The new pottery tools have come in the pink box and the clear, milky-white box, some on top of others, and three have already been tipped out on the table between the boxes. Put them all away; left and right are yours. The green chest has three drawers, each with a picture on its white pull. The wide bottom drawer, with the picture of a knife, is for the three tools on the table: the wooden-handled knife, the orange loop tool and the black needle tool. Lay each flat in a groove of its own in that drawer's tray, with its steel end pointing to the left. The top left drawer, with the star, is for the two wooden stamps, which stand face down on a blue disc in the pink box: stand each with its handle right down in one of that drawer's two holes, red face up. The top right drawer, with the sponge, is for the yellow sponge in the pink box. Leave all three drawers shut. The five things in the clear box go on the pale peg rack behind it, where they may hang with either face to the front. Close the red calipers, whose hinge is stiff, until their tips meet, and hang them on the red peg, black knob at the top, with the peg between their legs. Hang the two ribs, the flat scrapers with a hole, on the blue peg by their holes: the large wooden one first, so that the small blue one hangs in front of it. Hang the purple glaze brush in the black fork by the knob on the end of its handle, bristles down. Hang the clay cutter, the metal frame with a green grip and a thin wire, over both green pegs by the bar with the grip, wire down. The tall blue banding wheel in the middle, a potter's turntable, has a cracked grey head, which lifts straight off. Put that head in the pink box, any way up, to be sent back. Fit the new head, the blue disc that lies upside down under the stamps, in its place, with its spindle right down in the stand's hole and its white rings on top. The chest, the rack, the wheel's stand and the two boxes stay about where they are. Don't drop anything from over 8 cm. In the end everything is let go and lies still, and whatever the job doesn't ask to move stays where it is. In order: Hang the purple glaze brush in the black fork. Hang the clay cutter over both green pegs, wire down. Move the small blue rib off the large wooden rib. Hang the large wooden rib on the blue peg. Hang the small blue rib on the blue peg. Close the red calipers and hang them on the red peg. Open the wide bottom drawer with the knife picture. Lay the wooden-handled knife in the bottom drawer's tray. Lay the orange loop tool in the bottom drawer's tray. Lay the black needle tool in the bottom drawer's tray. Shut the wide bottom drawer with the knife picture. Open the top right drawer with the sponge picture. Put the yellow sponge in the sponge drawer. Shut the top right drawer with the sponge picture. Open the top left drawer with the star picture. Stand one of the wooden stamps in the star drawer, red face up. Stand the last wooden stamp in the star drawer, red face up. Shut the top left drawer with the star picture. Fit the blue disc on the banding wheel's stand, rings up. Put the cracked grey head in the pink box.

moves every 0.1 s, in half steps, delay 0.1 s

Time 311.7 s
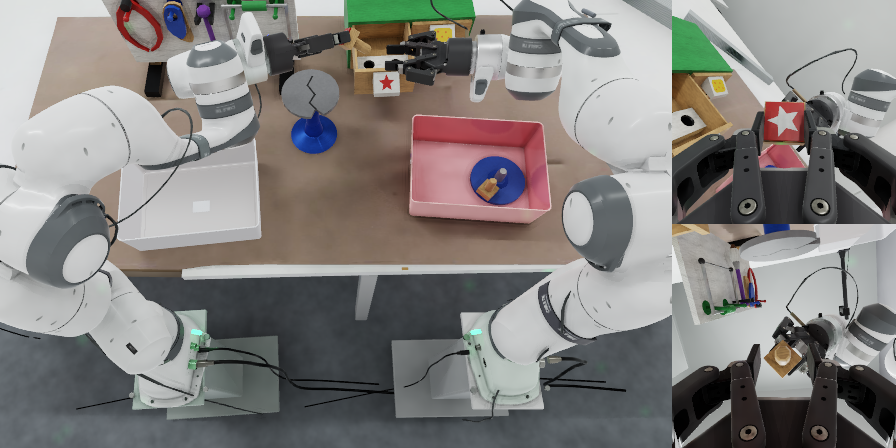C568 R527703426402514510488485402046e603644311 L507693431593510534531428437038e401646310

R582508432504494456500 L559536560514518544490
R578514432502494454500 L560538566516516545490
R576520431502494452500 L562536569518516547490
R573524433502494452500 L562534569518514545490
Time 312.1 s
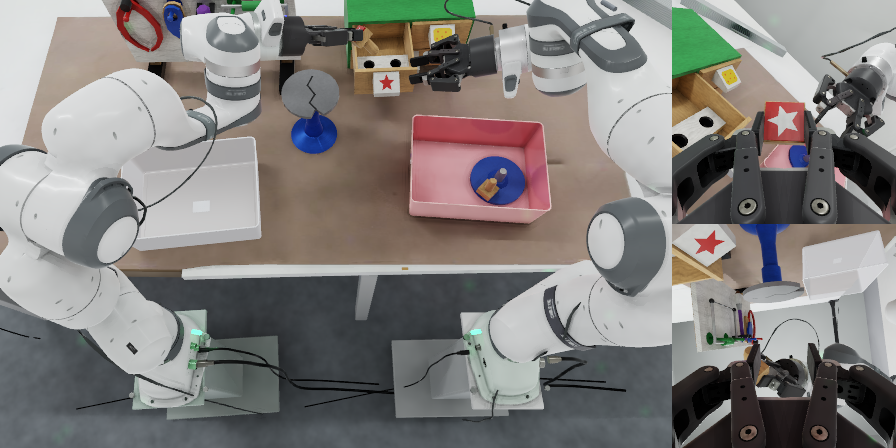C568 R539707419408539506489489401046e608644302 L514698437593528525537443427038e409648318

R573526433504494452500 L562530567518514545490
R573526433504494452500 L562528567520514545490
R575528433502494452500 L562526565520514545490
R576528431503494450500 L564524565521516543490
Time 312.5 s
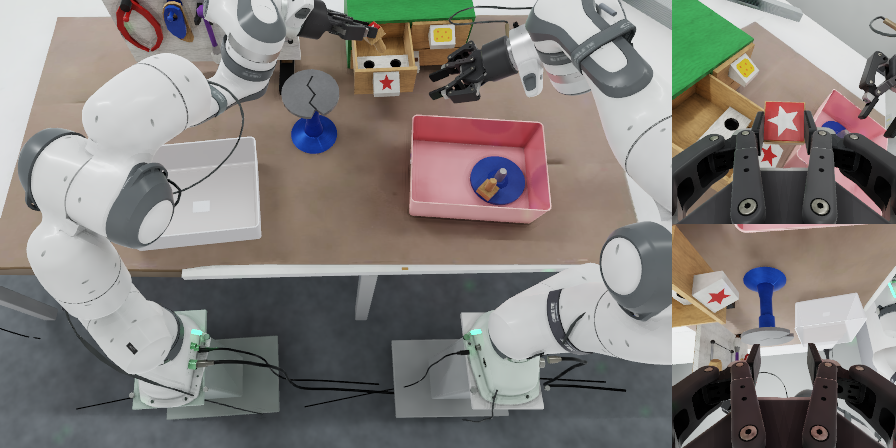C568 R550712413423563503491493401046e610644294 L521704446586547520540461417038e418653326

R576530431503494450500 L566524563521516543490
R574532431503494450500 L564524565521516543490
R576532429503494450500 L562526565521514543490
R576534427501494450500 L562524565521514543490
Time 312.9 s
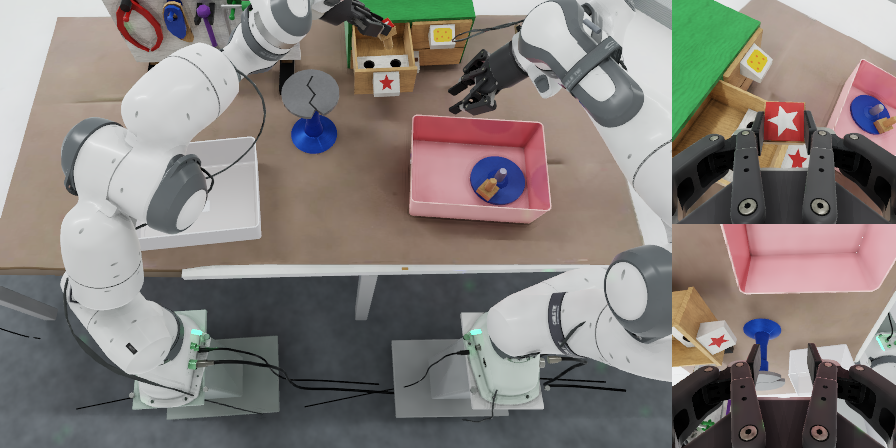C568 R562716407444583502493497400046e610644287 L529709453575563517538480410038e427661335

R578534426501492450500 L555530560519512537490
R579536424498492451500 L550536553518510533490
R579536422499492449500 L539548541513504522490
R581538422499494449500 L528556532510500515490
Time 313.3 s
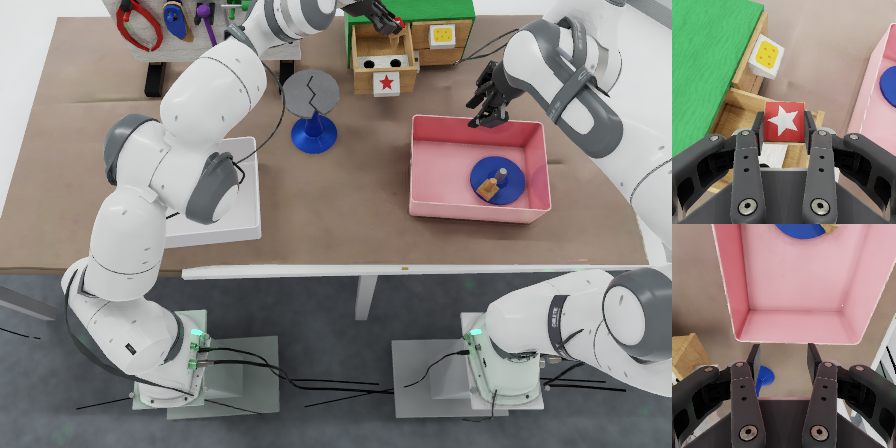C568 R573721401468595502496500400046e609645281 L535715460564575517531495405038e436672343

R579540424499494447500 L517562520505498509490
R575544423499494447500 L508564515505496505490
R570552427499494447500 L504564513506496503490
R566558428497494447500 L505566509506496501490
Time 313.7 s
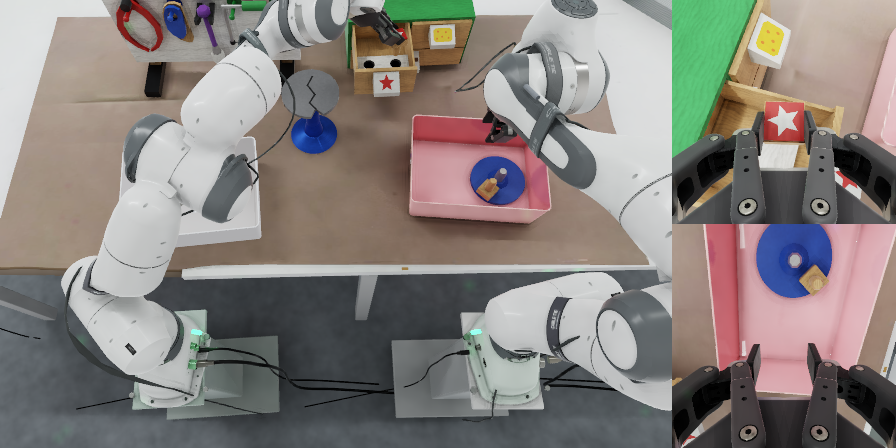C568 R583727395496600502501502400046e606646276 L538727462560578517531497405038e440678347

R559564435499494449500 L504544501506496499490
R550562444500496456500 L504520499504498497490
R542556455501496462500 L503498496
R535538464501498476500 L503486496
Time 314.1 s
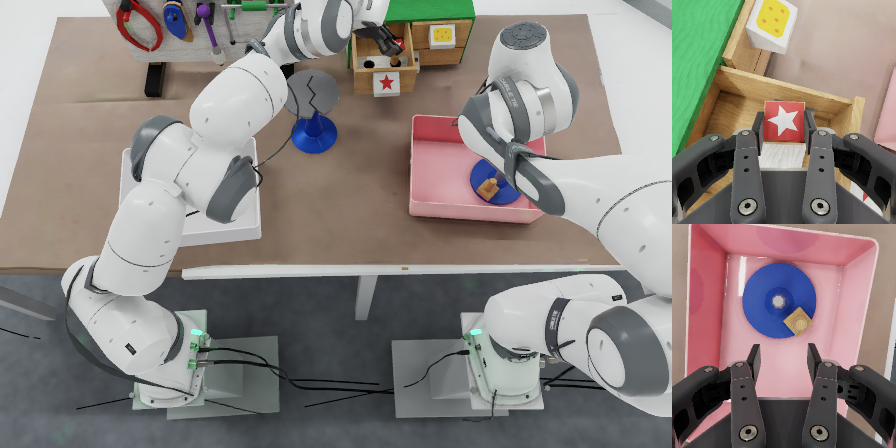C568 R589736389521598501505500400046e603647273 L538736463559579518531499405038e441680347

R532532470501498480500 L502484498503498496490
R532526474500498482500 L502484498503496496490
R529526476502500482500 L503484496
R527526477502500482500 L501488494
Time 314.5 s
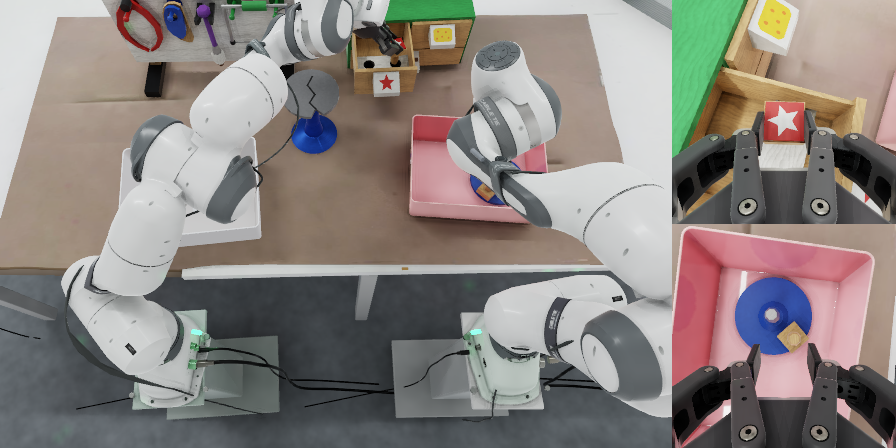C568 R591740386531595502507500400046e602647273 L538735464559578519531500405038e441680347

R525526477500500484500 L499492490
R527524479500500484500 L499496492
R527524481500500486500 L499500494
R526524483500500488500
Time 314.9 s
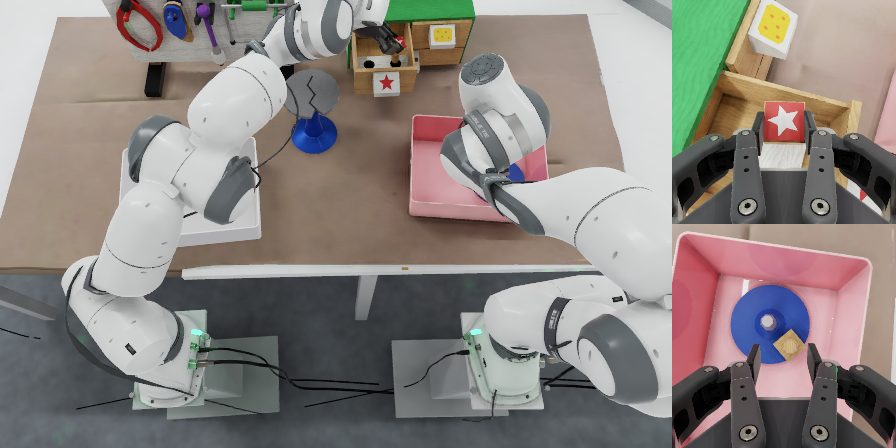C568 R592743385538593503508500400046e600647273 L538734463560578520532500405038e441679346

R522520485499500490500
R520514486499502494500
R520510488
R519508490
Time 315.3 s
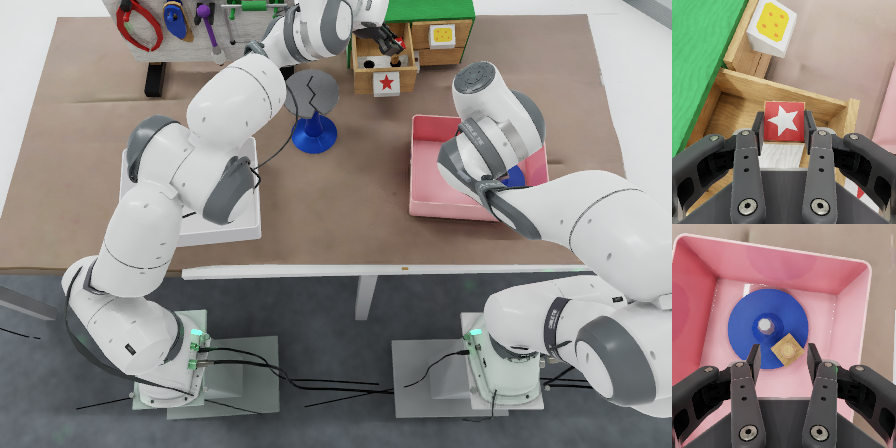C568 R592745384541591504508500400046e600647272 L538734463560578520532499405038e440678346

R519508490
R519508490
R515508490
R511504491
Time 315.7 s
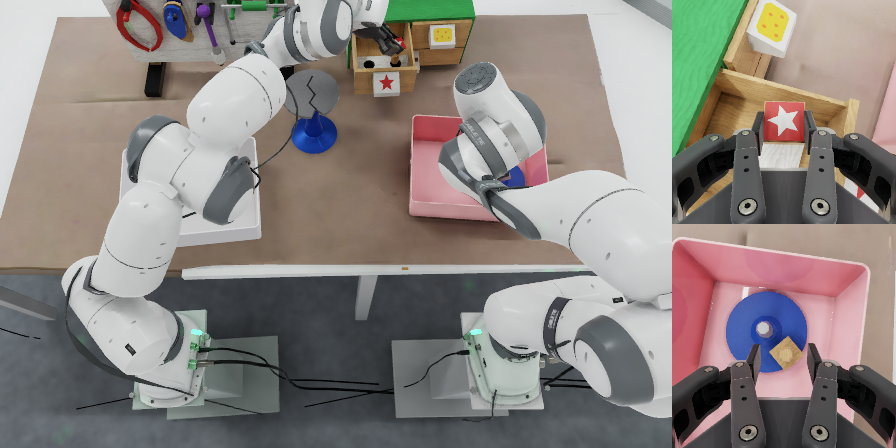C568 R594745384541591503507500400046e599647272 L538734463560578520532499405038e440678346

R505502495
hold
hold
R500496498
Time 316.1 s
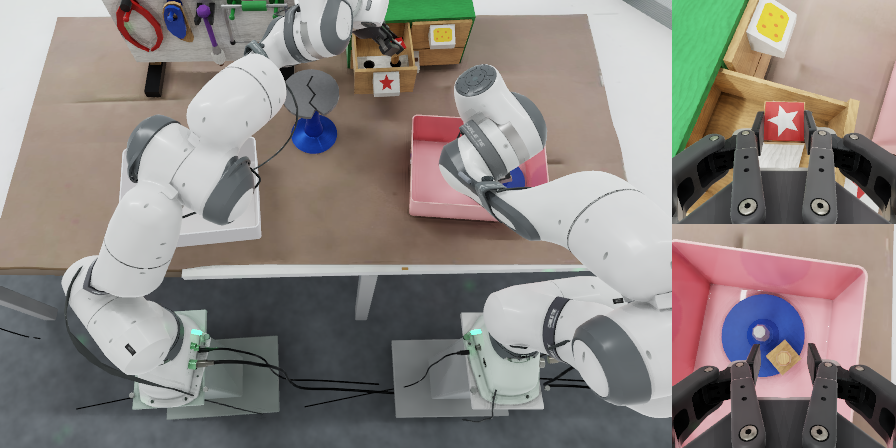C568 R595746383542591502507499400046e599647272 L538734463560578520532499405038e440678346

R500496498
R500496498
R500496498
R500496498
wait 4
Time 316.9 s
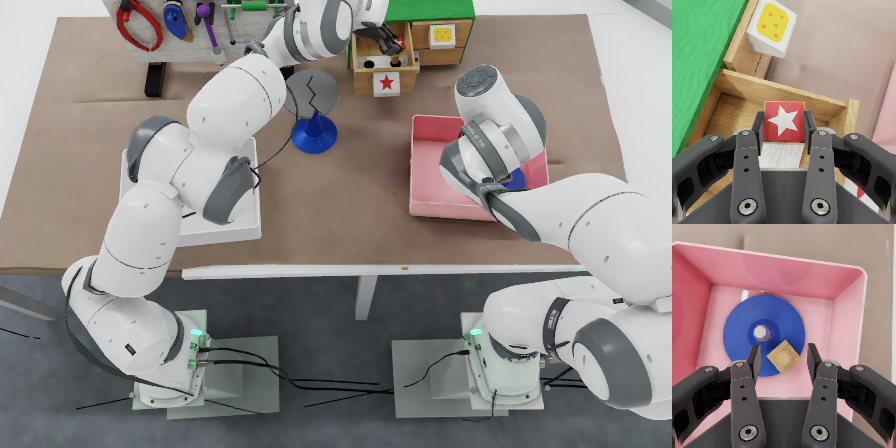C568 R595745383542591503507500400046e599647271 L538734463560578520532499405038e441678346

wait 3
L502504498
L505506495
L505512495
L505518495
L503516496
L499518496
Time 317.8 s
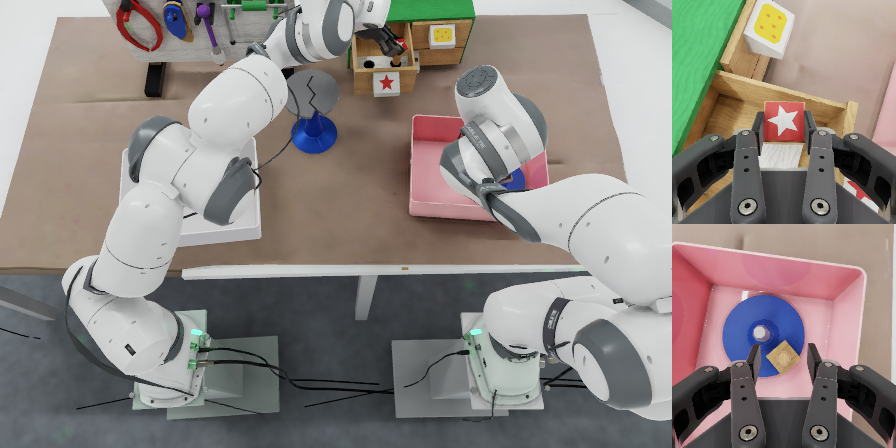C568 R595746383542591503507500400046e599648271 L539735462560578520532500405038e441678346

L497520496
L497518496
L497520494
L497522494
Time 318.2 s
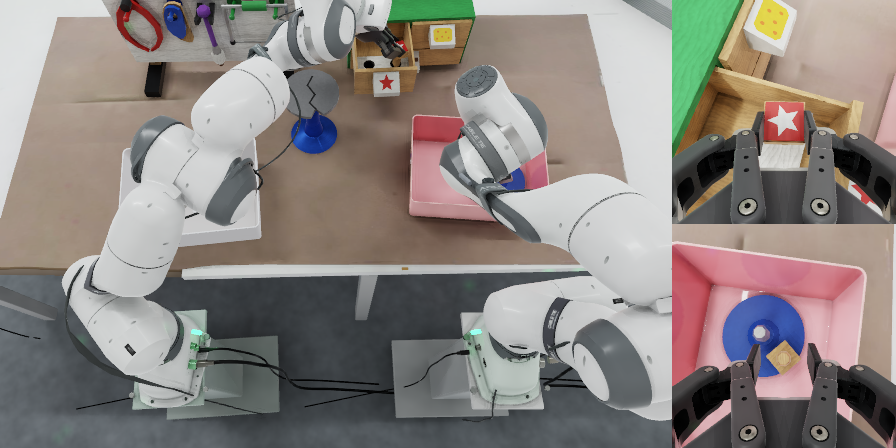C568 R595746383542591503507500400046e599648271 L539737463560578520533500406038e441679346

L495520491
L495526491
L495532491
L495534489
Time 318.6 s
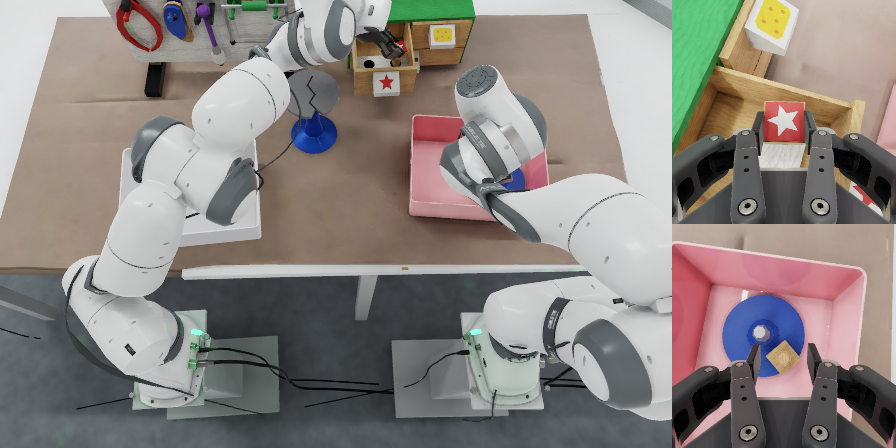C568 R595746383542591503507500400046e599648271 L539737463560577521533500406038e442680346

L496532487
L498528488
L497516490
L497508490502506498490
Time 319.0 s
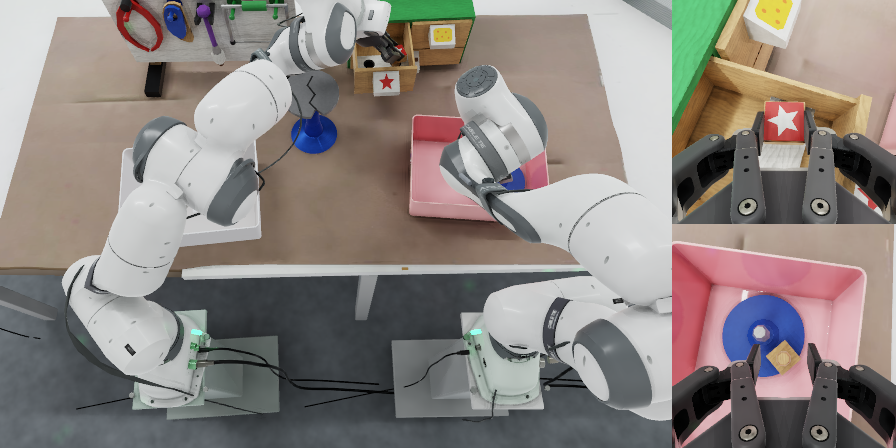C568 R595746383542591503507500400046e599648271 L539741463559578521534499406038e442680346

L497504490502506498490
L497504490
L497500490
L497498490
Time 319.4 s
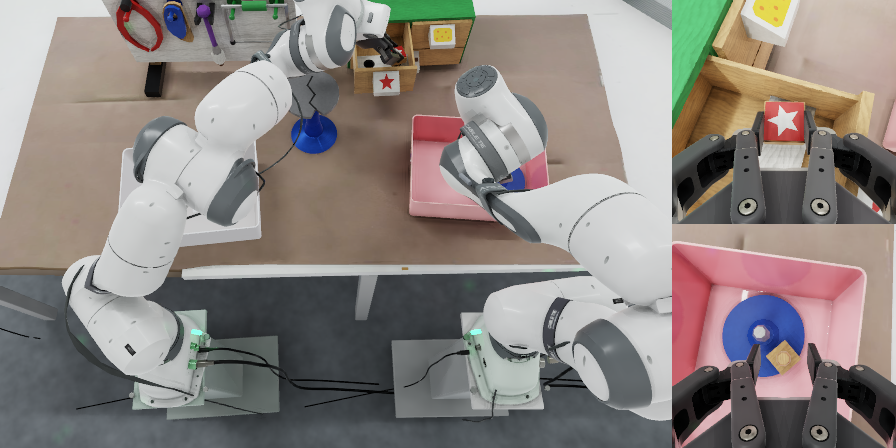C568 R595746383542591503507500400046e599648271 L539742463560577521533500406038e442680346

L497498490
L497498492
L497498492
L499498494
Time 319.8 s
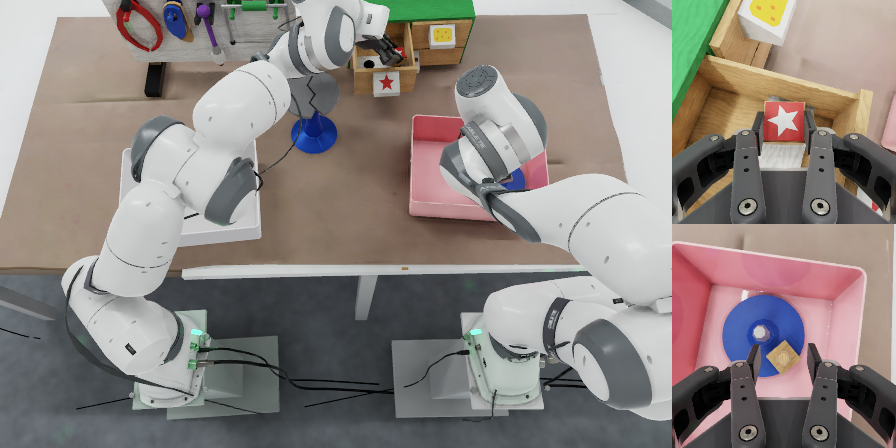C568 R595746383542591503507500400046e599648271 L539742462560577521532500405038e441679346

L499498496
L499498496
L499498496498500502517
L499498496498500502517
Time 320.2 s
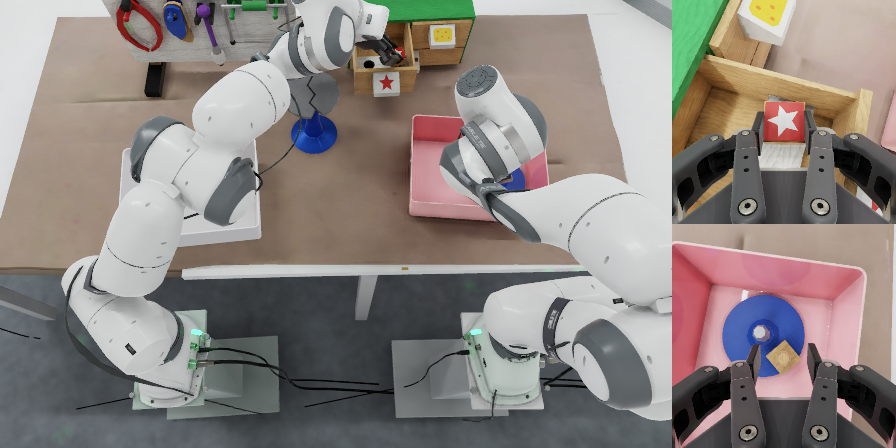C568 R595746383542591503507500400046e599648271 L539742462560577521532500405038e441679346

L499498496498500502517
L498498498500500500512
L495500505
L497502510
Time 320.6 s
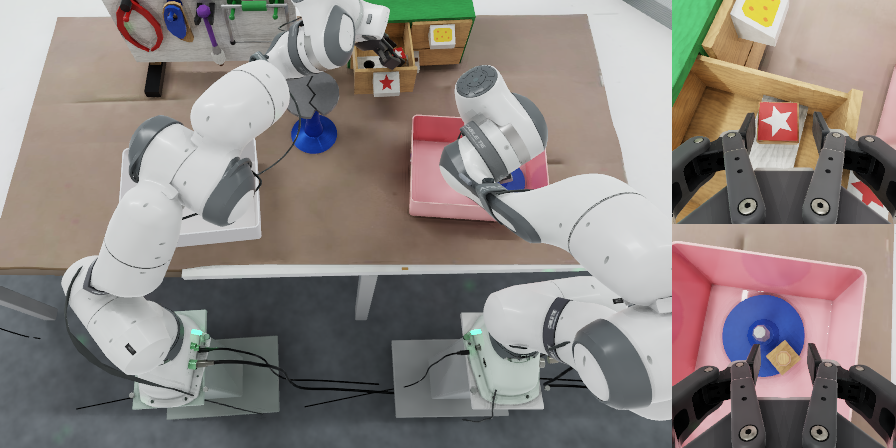C568 R595746383542591503507500400046e599648271 L539741460561577519531499405055e441678346

L499504510
L499502510
L499502510
L499502510
L499502510
L499504508
L501504506
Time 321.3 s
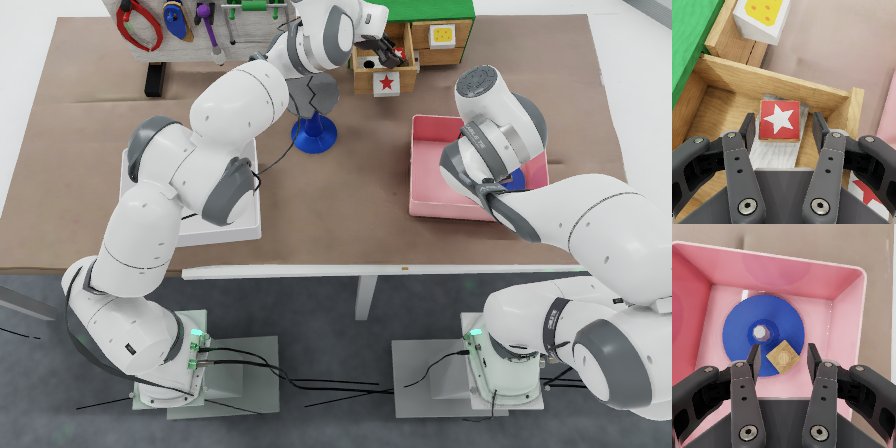C568 R595746383542591503507500400046e599648271 L539741461561577520532499405055e441678346

L501504504
L501504504
L501504504
L502502502
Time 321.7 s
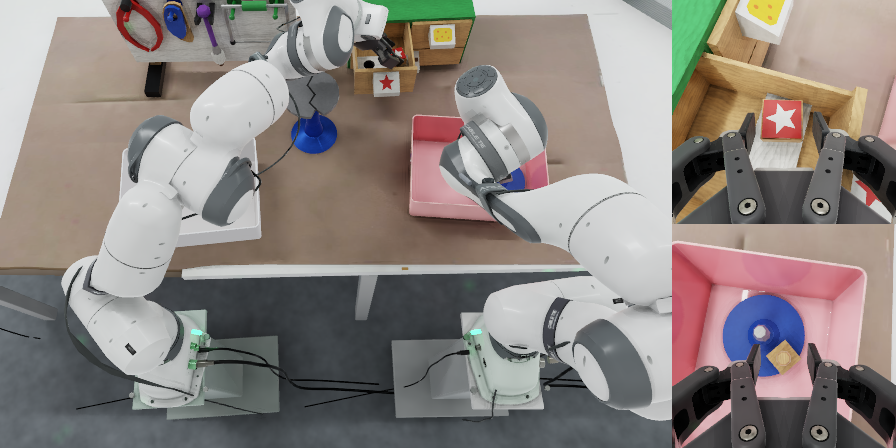C568 R595745383542591503507500400046e599648271 L538741461561577520532500405055e441678346

hold
L504498503
L504498503
L504498503
L504498503
L504498503
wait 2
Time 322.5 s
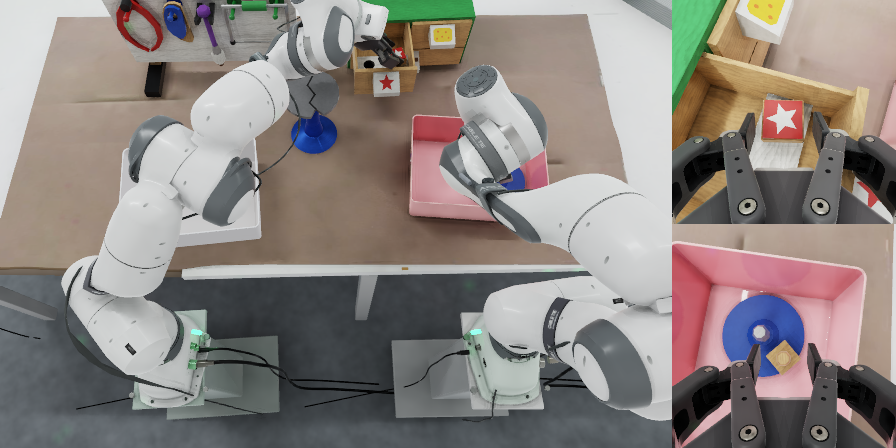C568 R595745383542591503507500400046e599648271 L538742462561577520532500405055e441678346

hold
hold
hold
hold
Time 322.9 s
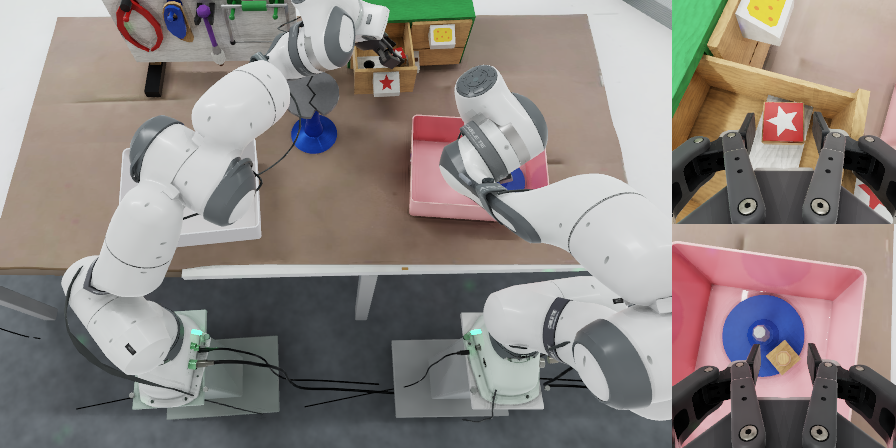C568 R595745383542591503507500400046e599647271 L539742462561577521532500405055e441679346

hold
R500528500500500500492 L489470494
R500552500500500500492 L481442491
R500556500500500500492 L479442489
R499564504 L469428478494498499500
R499566506 L458422468490496497500
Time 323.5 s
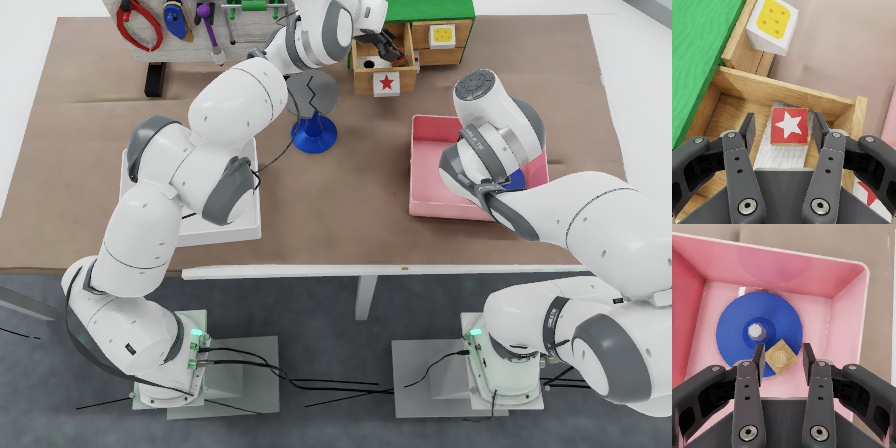C568 R595750382542591501508498400038e599647273 L538736463561576522532502405055e440677346

R501552506 L460440468488496496500
R503548506506502497500 L445444456481492487500
R505546507506502497500 L432448447476490481500
R507538509508500497500 L439458444477490479500
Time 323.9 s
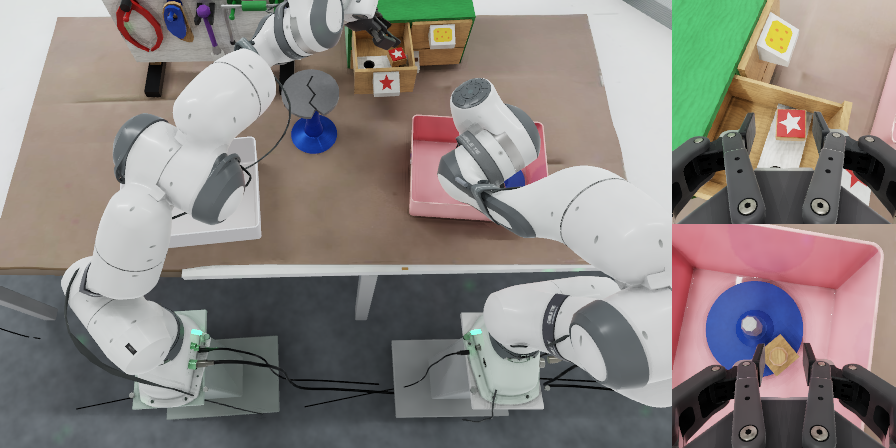C568 R594756382541591500508497400038e598646277 L534726463564574522534499406055e437673344

R509538509509500495500 L434452431473490472507
R511538510509500495500 L434446423472490468507
R513532510507500495500 L443454426476492471506
R513530510507500493500 L438450421478492471500
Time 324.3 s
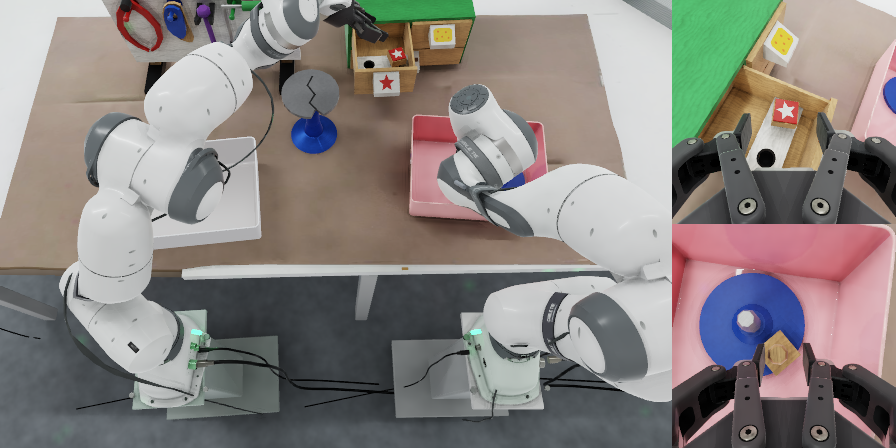C568 R593761382540592500507497400038e598645279 L525719460571567520540484410062e430665340

R513526512507500493500 L436446419476492469500
R513524512509500493500 L443454424480494471500
R515522512509500495500 L440450421478492469506
R515520512509500495500 L436446419478492467506
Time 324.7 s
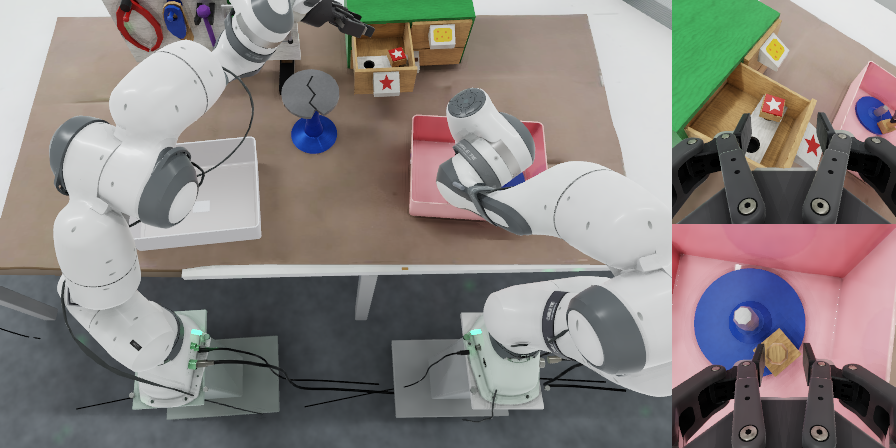C568 R593763382540592500507496400038e598645281 L517711456579558519542470415062e422658334

R517516512509500495500 L445454424480494471506
R515512512509500493500 L442450422480492471500
R515512512509500493500 L438446419478492467500
R515510510509500493500 L447454424482492471500
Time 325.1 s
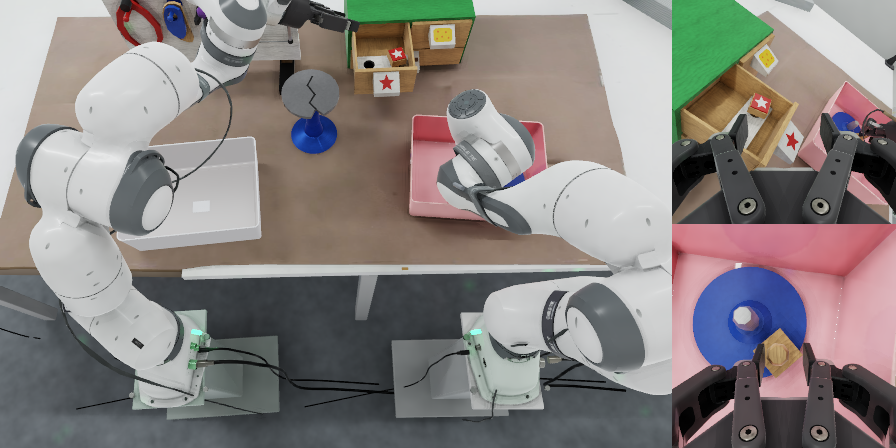C568 R593764382540592500507497400038e598645282 L509704451586548519542456421068e415653328

R515510510507500495500 L442452422480492469507
R511510508505500495500 L440446419480492467507
R507506505 L447454424482494471507
R504504503502500498462 L443452424482492471500
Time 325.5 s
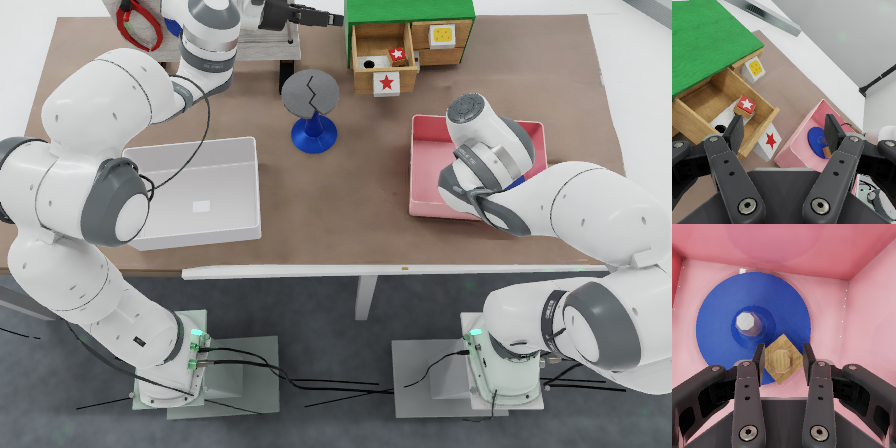C568 R595765383542591502507499400038e597645282 L501697446591537521539443428074e408649322

R500500502502500500462 L445452426480492471500
R500498500500500500463 L447454428480492471500
R500498500500500500478 L462468436483494478500
R500498500500500500481 L468472439485496480506
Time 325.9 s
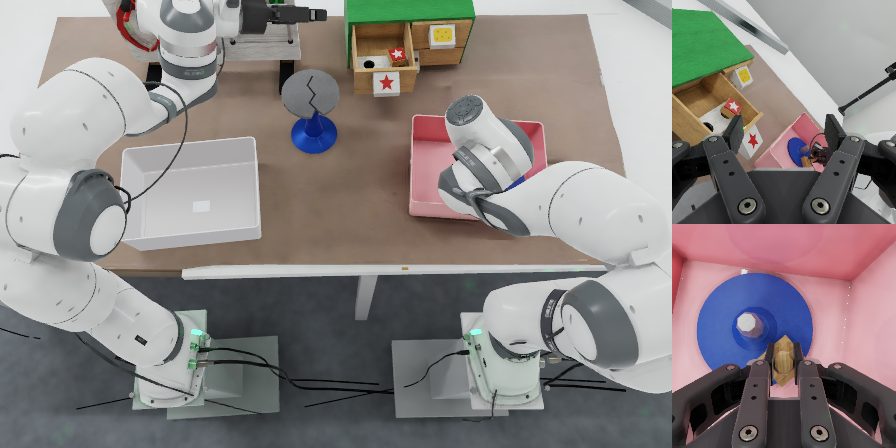C568 R595766383542591503507500400020e596645282 L494690442594526523535434434075e402647315

R500498500500500500481 L473476442484496482506
R500498500500500500481 L475476446484498482505
L477478448486498484500
L478480451488498484500
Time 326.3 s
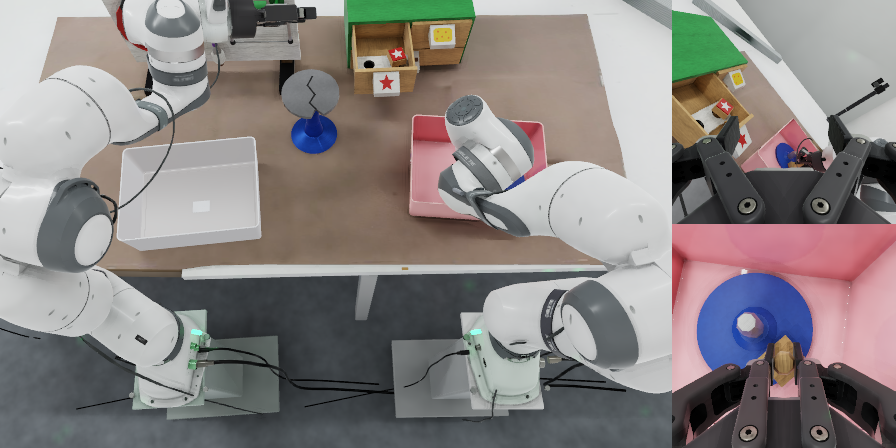C568 R595766383542591503507500400020e596645282 L490686439594521525532429438080e399646311

L482482451490498487500
L484482452490498487500
L484482452490500487500
L484484454489500489500
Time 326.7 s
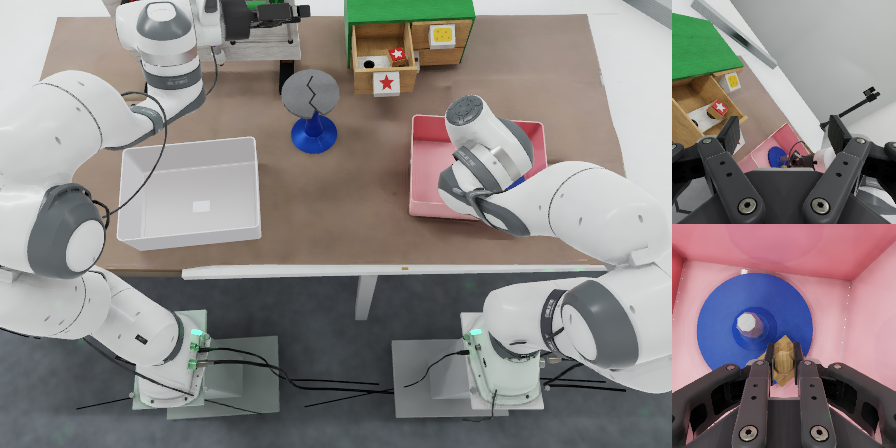C568 R595766383542591503507500400020e596645282 L487684438595517527530426440080e397645308

L488488456489500490500
L491492459491502491500
L495494461493502493500
L497496463493502493500
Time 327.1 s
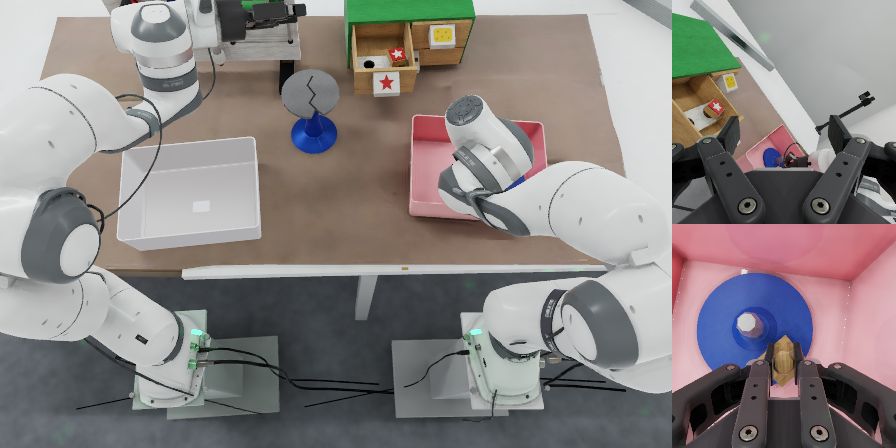C568 R595766383542591503507500400019e596645282 L486683437595516527529424442080e396645307

L499496464495502493500
L499496464495502493500
L498496467495502495500
L497496473
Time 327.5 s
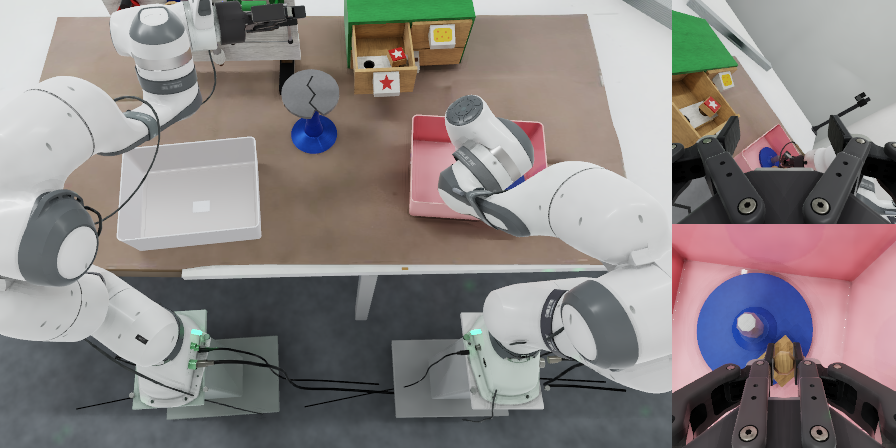C568 R595766383542591503507500400019e596645282 L486683435595514527528422443080e395645306

L500496484
L501500494
L502502502
L503504508
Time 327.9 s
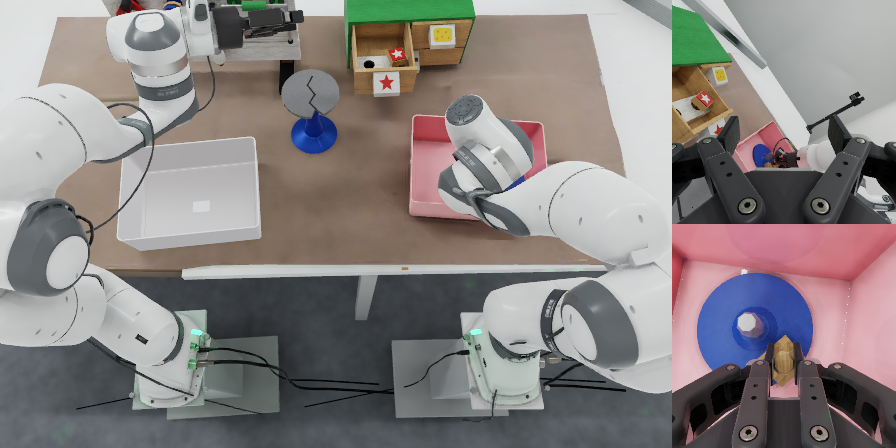C568 R595766383542591503507500400019e596645282 L485682431596513526526421444080e394645303

L503502508
L503502508
L503502508
L503502508
L503502508
L503502508
L503502508
L503502508
L501500508
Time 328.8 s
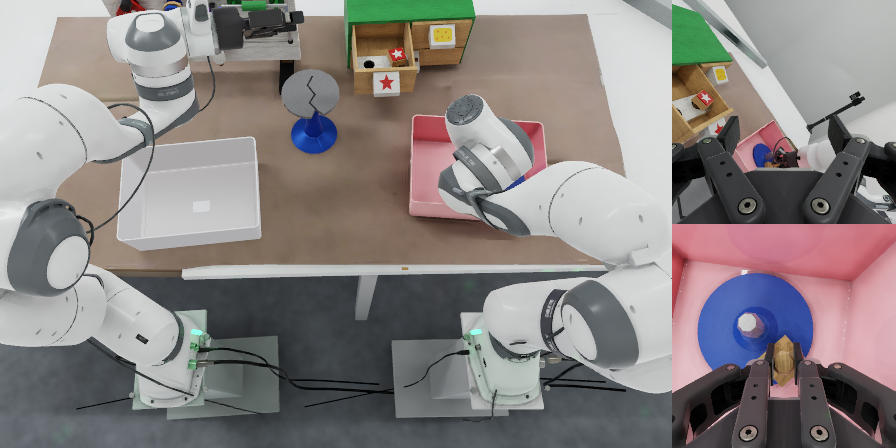C568 R595766383542591503507500400019e596645282 L485682431596514526526421444080e394645303

L501500508
L501500504
L500500502
hold
